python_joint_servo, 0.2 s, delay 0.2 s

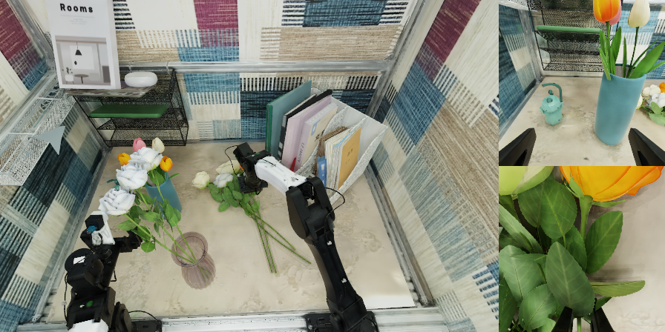R joints 28 137 115 -53 5 16, 471 -67 27, 26 4 -97, 20 -98 1, 18. L joints 11 20 7 8 11 1, 265 324 197, 100 1 -10, 1 -100 1, 92. Camera -109 -34 886, 63 -3 -78, -4 -100 0
right.servo_j([0.487, 2.396, 2.015, -0.918, 0.090, 0.279])
right.gripper.move(0.018)
left.servo_j([0.193, 0.340, 0.123, 0.141, 0.186, 0.013])
left.gripper.move(0.092)

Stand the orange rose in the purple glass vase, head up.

right.servo_j([0.485, 2.389, 2.007, -0.913, 0.082, 0.278])
right.gripper.move(0.007)
